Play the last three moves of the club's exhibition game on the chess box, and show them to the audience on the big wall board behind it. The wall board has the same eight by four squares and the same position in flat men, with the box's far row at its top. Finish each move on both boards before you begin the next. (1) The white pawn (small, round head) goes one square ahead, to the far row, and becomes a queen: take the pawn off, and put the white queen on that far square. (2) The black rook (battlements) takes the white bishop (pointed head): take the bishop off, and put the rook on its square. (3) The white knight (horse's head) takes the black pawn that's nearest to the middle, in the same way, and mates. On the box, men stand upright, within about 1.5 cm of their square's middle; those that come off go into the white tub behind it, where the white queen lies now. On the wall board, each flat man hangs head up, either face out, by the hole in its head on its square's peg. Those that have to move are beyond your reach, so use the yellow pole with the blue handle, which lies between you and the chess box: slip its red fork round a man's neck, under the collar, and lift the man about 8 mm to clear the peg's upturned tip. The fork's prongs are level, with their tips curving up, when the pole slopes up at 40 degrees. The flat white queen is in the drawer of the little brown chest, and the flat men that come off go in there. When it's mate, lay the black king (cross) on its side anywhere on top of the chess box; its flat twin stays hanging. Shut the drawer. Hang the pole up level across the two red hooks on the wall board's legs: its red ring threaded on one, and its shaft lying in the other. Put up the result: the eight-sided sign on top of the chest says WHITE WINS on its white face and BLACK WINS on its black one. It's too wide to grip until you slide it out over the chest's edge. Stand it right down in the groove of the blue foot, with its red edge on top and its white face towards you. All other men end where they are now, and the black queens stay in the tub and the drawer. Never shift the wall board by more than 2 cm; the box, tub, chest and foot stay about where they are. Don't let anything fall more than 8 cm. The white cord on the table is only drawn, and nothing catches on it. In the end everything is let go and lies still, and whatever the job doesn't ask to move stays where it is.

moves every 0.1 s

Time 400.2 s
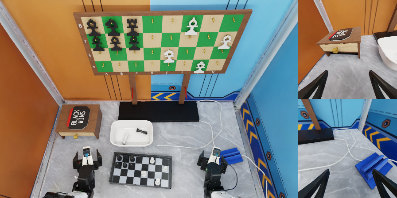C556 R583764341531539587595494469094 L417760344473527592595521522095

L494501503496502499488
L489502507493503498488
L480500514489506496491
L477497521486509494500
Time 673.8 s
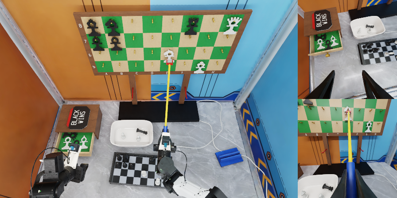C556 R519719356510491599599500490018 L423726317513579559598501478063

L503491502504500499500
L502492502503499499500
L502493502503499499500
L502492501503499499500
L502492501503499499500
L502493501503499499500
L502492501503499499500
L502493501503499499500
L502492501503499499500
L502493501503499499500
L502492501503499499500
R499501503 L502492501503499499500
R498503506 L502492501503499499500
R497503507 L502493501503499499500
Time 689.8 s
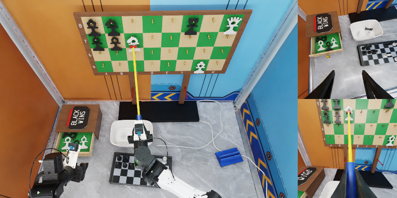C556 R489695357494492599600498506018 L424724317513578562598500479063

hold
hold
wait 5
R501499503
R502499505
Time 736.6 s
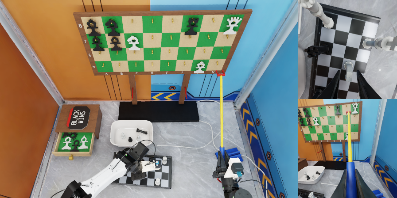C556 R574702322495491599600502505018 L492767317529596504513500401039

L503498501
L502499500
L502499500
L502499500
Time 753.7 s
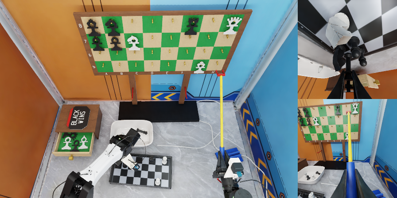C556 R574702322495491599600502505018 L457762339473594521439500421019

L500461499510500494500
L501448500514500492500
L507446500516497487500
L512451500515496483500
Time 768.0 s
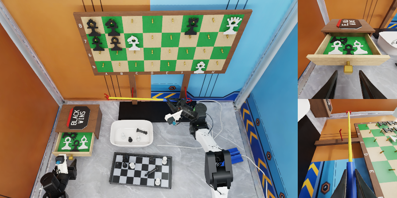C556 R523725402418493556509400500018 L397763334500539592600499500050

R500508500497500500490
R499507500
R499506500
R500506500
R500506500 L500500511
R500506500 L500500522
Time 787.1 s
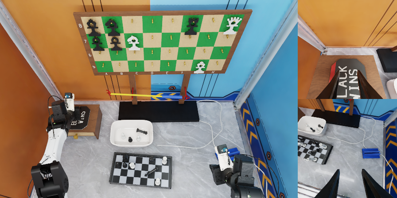C556 R571721315487577562598499521049 L398742399501561579600499499041

R502502496
R501502496
R501502496
R501502496
R501502496
R501502496 L499504508
R501502496 L500507517499500501500
R501502496 L500513527497500500500
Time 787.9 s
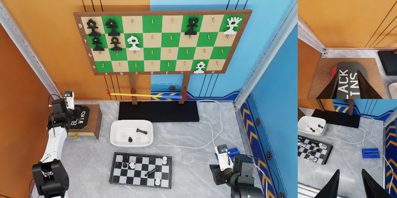C556 R571721315487577563598499521049 L397742404500560580600500500041

R500502496 L502519530494501500500
R500502496 L505524528493502500500
R501502496 L506527523491502500500
R501502496 L506531512492502499500
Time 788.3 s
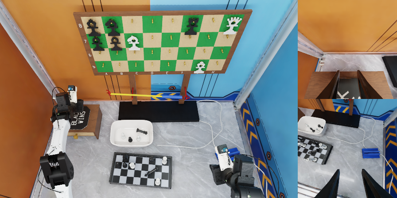C556 R571721315487577563598499521049 L397747415501562579600500499041

R501502496 L505534503493501500500
R501502496 L504533496493501500500
R501502496 L503529497495501500500
R501502496 L503523498497501500500
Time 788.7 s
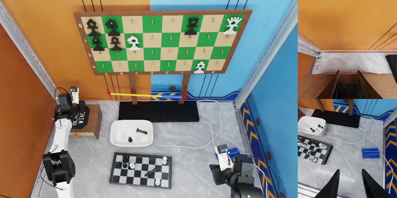C556 R571721315487577563598499521049 L397753416501565576600500499041

R501502496 L504518498
R501502496 L502512490
R501502496 L501509481
R501502496 L503509473497501499500
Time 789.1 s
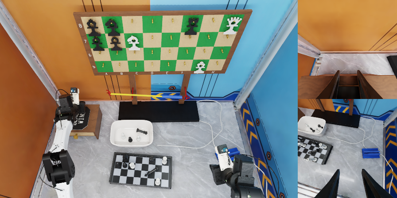C556 R571721315487577563598499521049 L397753416500562579600501499041

R501502496 L506509467495502498500
R500502496 L507509465494502498500
R500502497 L505510465494502498500
R500503498 L504510466494502498500
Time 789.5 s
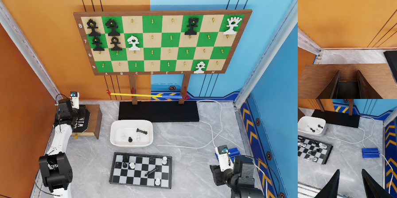C556 R571720314487577563598499520049 L399753409501561579600501498041

R500503499 L503510468494502498500
R500503499 L502511471494502498500
R500503499 L502511473494502498500
R501503499 L501511474494501498500
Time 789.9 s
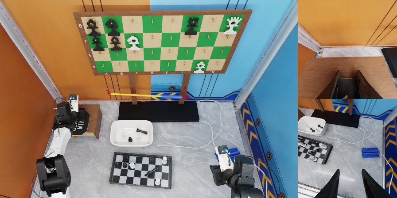C556 R571721314488577563598499520049 L399753404501561579600500498041

R500503499 L501512475493501498500
R500503499 L501512475493501498500
R500503499 L501512476493501498500
R500503499 L501511479493501499500
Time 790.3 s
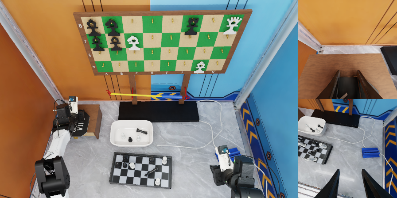C556 R571721314488577563598499520049 L399752402501560580600500498041

R500503499 L501510483492500500500
R500503499 L501510485492500500500
R500503499 L501510485492500500500
R500503499 L501510485492500499500
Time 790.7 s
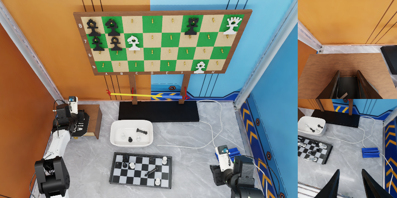C556 R571721314488577563598499520049 L399752402501561579600500498041

R500503499 L501510485493501499500
R500503499 L501510485493501499500
R500503499 L501510485493500500500
R500503499 L501510485493500500500
R500503499 L501510485493500500500
R500503499 L501510485493500500500
R500503499 L501510485493501499500
R500503499 L501510486493501499500
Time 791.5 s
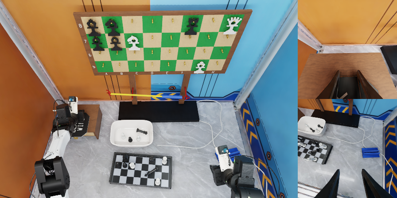C556 R571721314488577563598499520049 L399752401501561579600500498041

R500503499 L501510486493500499500
R500503499 L501510486493500500500
R500503499 L501502486492500499500
R500503499 L501493486491500499500
R500503499 L502488472491500499500
R500503499 L502485463493500499500
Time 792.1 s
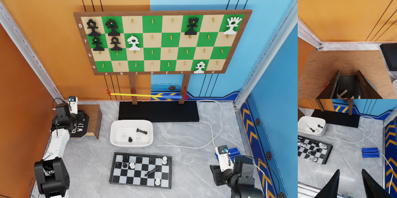C556 R571721314488577563598499520049 L399752398502566575600499498041

R499502500 L502482459495501500500
R499503499 L498470465494499501500
R500502500 L495459473494498503500
R501502500 L497466485492498503500
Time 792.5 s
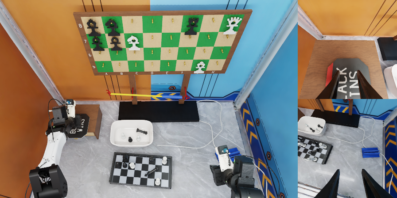C556 R571721314488577563598499520049 L399747389501572569600499500041

R500502500 L500475493491498502500
R500502500 L502486495493499502500
R500502500 L501500496494500500500
R500502500 L503512497495502499500
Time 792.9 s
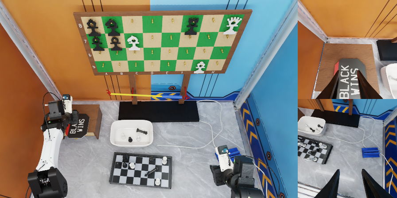C556 R571721314488577562598500520049 L398739388498574567600501503041

R500502500 L503511499497502499500
R500502500 L502504501
R500502500 L502500502
R500502500 L503499502
R500502500 L503499502
R500502500 L502499502
R500502500 L502500502
R501502500 L503500502
R501502500 L503499502
R500502500 L503500502
R500502500 L502500502
R500502500 L502499502
R500502500 L502499502
R500502500 L503504509
R500502500 L503509517
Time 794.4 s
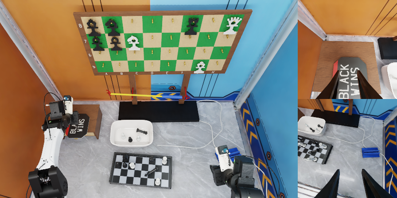C556 R571721314488577562598500520049 L398741388498576565600500503041

R500502500 L503515527
R500502500 L505519533
R500502500 L506520533
R500502500 L506519530
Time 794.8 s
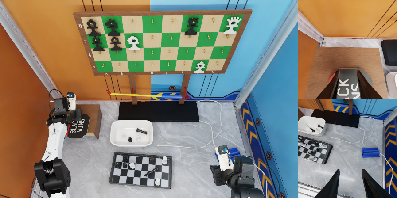C556 R571721314488577562598500520049 L398748398499576565600500501041

R500502500 L504521520500500500500
R500502500 L502522512
R500502500 L502516506
R500502500 L502514506
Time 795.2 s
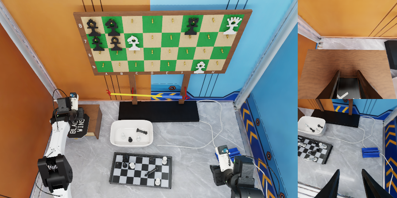C556 R571721314488577562598500520049 L398753401499577564600500501041

R500502500 L502516506
R500502500 L503515505
R500502500 L503514503
R500502500 L503511497
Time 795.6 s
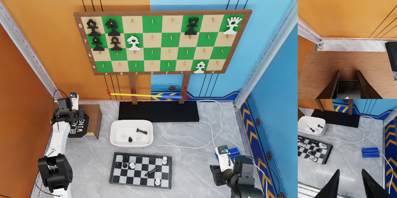C556 R571721314488577562598500520049 L398754402498575566600501502041

R500502500 L503509493
R500502500 L503508490
R500502500 L504508485497500498500
L504508482496501497500
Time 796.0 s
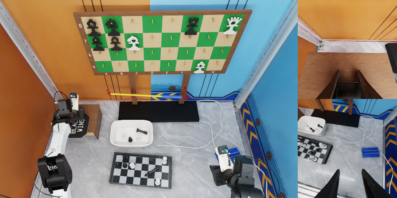C556 R571721314488577562598500520049 L398754402498572569600502502041

L504508480496501497500
L504508481495501497500
L506507484494501497500
L505506486493501498500
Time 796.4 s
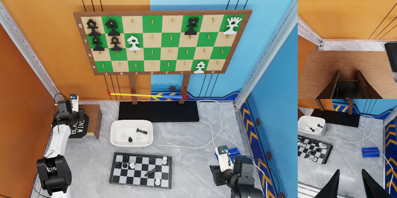C556 R571721314488577562598500520049 L398754401498571570600502502041

L505506487493501498500
L504506487493500498500
L504506487493500498500
L503506487493500498500
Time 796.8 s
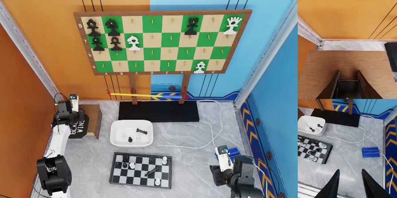C556 R571721314488577562598500520049 L398754401498572570600502502041

L502506487493500498500
L502506487494500498500
L502506488494500498500
L503506488494500498500
L503506488494500498500
L503506488494500498500
L502506488494500498500
L502506488494500498500
L503506488494500498500
L503505488494500498500
L503505489494500498500
L502505489495500498500
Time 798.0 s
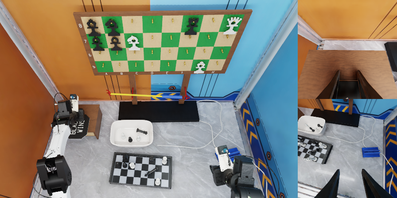C556 R571721314488577562598500520049 L399754401498572569600501502041

L503505489495500498500
L503506489495500498500
L503506489494500498500
L502494490494500498500
L502482492494500498500
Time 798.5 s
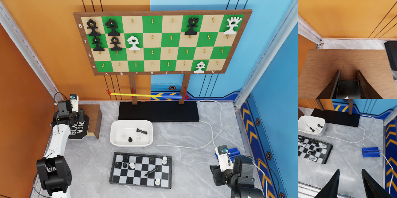C556 R571721314488577562598500520049 L399753399498574567600501502041

L502476481496500498500
L502472472
L502477468
L503468465505504502500
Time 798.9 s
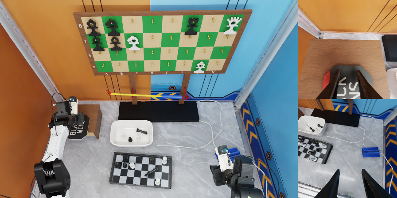C556 R571721314488577562598500520049 L400751391499578562600500502041

L501463465509506504500
L501466467511508505500
L501464472516512508500
L503466475521517510500
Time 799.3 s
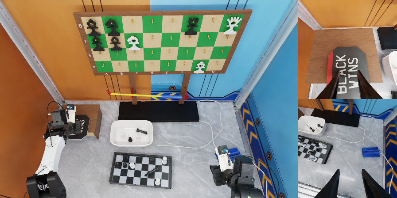C556 R571721314488577562598500520049 L401748377500577564600503496041

L504470474523520513500
L504468478525521514500
L504466484526522516500
L505466487527522517500
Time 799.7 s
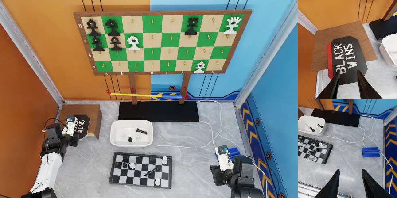C556 R571721314488577562598500520049 L402747365505568573597514480041

L505469489527522518500
L505472489527521519500
L505473491526520520500
L505473491527520521500
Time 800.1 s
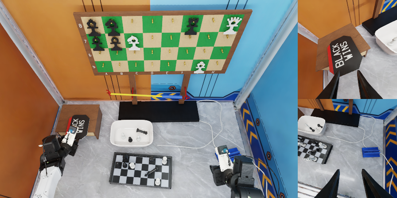C556 R571721314488577562598500520049 L402747358510557581590530468041

L504473493527519522495
L503474494527519523495
L503476496527518523500
L504476496527518524500
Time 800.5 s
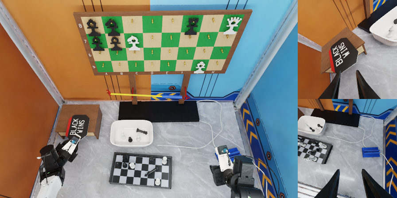C556 R571721314488577562598500520049 L402748353514546588578550462036

L504478497526517524500
L504480497526517524500
L503481499526516525500
L503486499525515525500
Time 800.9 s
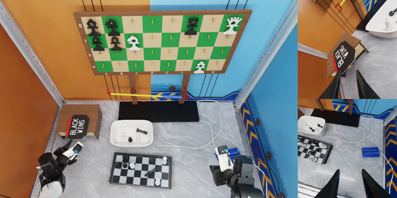C556 R571721314488577562598500520049 L402749351519533593562569463036

L503490501524514526500
L503489501525514526500
L502489503525513527500
L501490503525512527500
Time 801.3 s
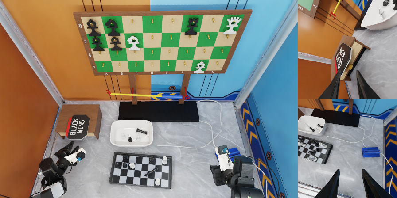C556 R571721314488577562598500520049 L402753352523523594543585469036

L501489506526512527500
L501489507526511528500
L500487508526510528495
L499483509525509526495
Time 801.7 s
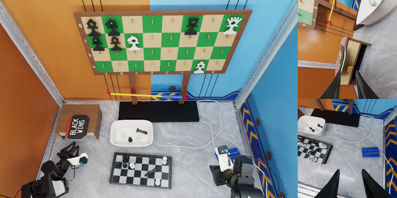C556 R571721314488577562598500520049 L402758354528514595523595480033

L498478510523508523500
L498479508520507520500
L500484505518506518500
L502490500512505513500
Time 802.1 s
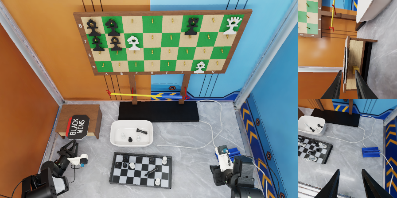C556 R571721314488577562598500520049 L401756356532505595507599493032

L503493496508503509500
L503490495507502506500
L502491495506502505500
L502492496504502504500
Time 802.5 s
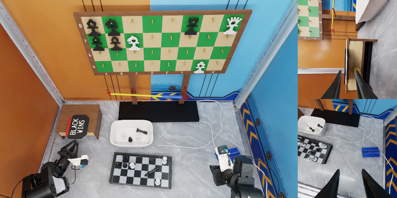C556 R571721314488577562598500520049 L402756356533503594503600496032

L501494497504501503500
L501494497503501503500
L501494497503501502500
L501495497503501502500
L501495497503501502500
L501495497503501502500
L501495497503501502500
L501495497503501502500
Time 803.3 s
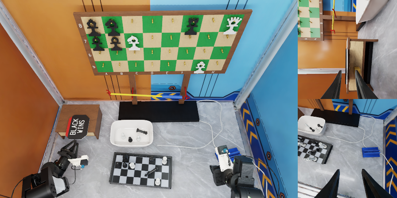C556 R571721314488577562598500520049 L402755356533502594502600497032

L501496497502501502500
L500497498
L500498499
L500497500
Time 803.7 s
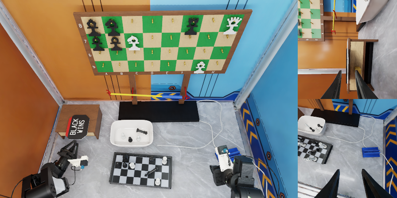C556 R571721314488577562598500520049 L402755355534501594501600498032

L500497500
L500497500
L500498500
L500497500
L500497500
L500498500
L500498500
L500497500
L502499509500499500500
L505501517499499500500
L504501517
L504503520
L503506519497497499500
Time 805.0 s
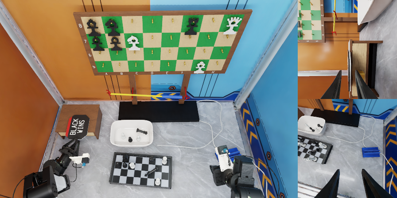C556 R571721314488577562598500520049 L404753359535500594500600499032

L502506519497497499500
L503505518498498499500
L501506516498498499500
L500506515498498499500
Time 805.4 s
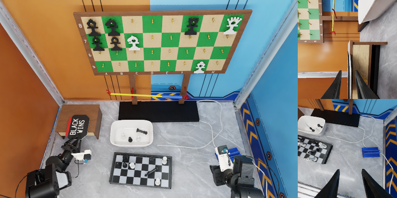C556 R571721314488577562598500520049 L405754363534501594500600499032

L501506514497498499500
L501504513498498499500
L501503509499499500500
L501501506500500500500
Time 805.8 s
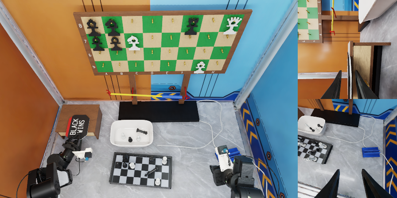C556 R571721314488577562598500520049 L406754365534501594500600499032

L500501504
L500501504
L499501505
L500501505
L500501505
L499501504
L499501504
L499501504
L500501504
L500501505
L500501504
L500501504
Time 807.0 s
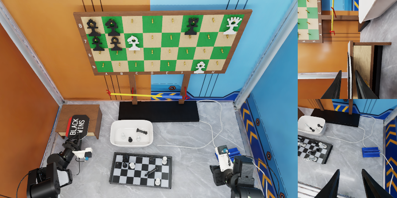C556 R571721314488577562598500520049 L406754366534500594500600499032

L500501503
L500501503
L500501503
L500501503
L500501503
L500502503
L501502502
L500502501
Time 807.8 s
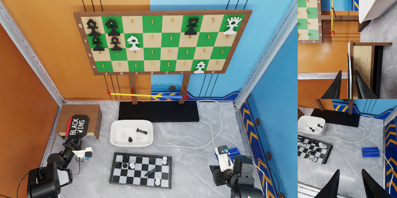C556 R571721314488577562598500520049 L406754366535500594500600499032

hold
hold
L500501501499499500469
L500501501499499500469
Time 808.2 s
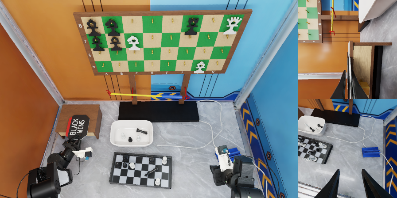C556 R571721314488577562598500520049 L406754366534501594500600499010

L500501501499500500488
L500500500499500500495
L500500500500500500495
L500500500500500499495
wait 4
R490505502502498498500 L500492493499501499495
R480509504504496495500 L500484486498501499495
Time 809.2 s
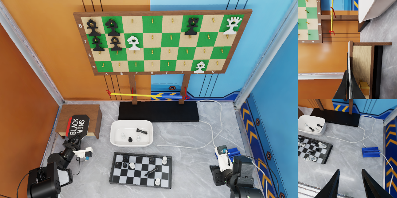C556 R570723314487578562598499522049 L406754366534501594500600499007

R468510507509495491500 L502473482495501495495
R464504510514496488500 L504463479493501492495
R475497512515499489500 L504465484494501492495
R478494516516502489500 L506469491493501489495
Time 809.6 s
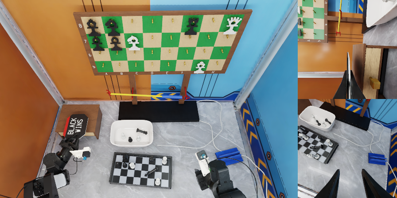C556 R556727314487575565593487534049 L407743362534502594505600496007

R477495518517503489500 L508476497490500486495
R474497517516502490500 L509479500489500486495
R471498516517502491500 L510472501490500486495
R471496518519503491500 L511469501490500486495
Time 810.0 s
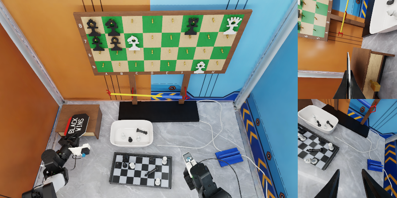C556 R545730316491568573588471537049 L409738362535508593519597484007

R470494517520503492500 L511472499490499485495
R467493517521503494500 L512474498489499485495
R467491518522503495500 L512476498489499485495
R465491518522503496500 L511475498489499485495
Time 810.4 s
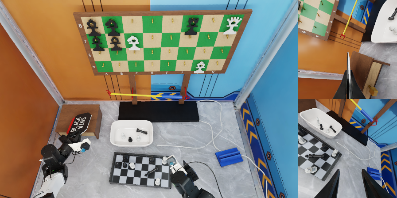C556 R532732319493557582583457536049 L413732362537514592532591473007

R463490518522503498500 L511474498490498486495
R462490517522503499500 L512473497490498486495
R460489516523502500500 L513473496490498486495
R474487512518503501500 L508478496493498490495
